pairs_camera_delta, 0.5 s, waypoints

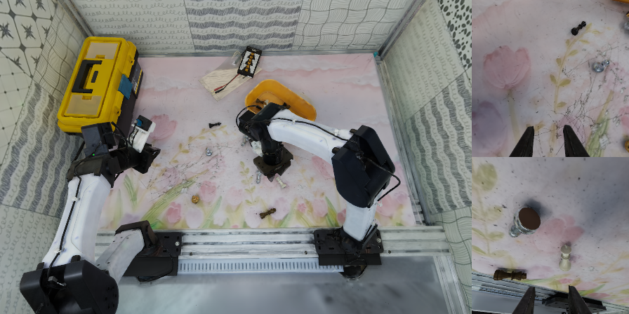R 123 57 801, 18 63 76, 85 -49 20, 30. L -254 -22 772, 33 -23 92, 87 45 -20, 27. Camera 838, -2 -36 -93

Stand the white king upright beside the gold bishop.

R: position x=+16 y=+4 z=+17 rotation rx=+0.7 ry=-0.1 rz=-4.5 grip=-1 | L: position x=+0 y=+0 z=+0 grip=+1
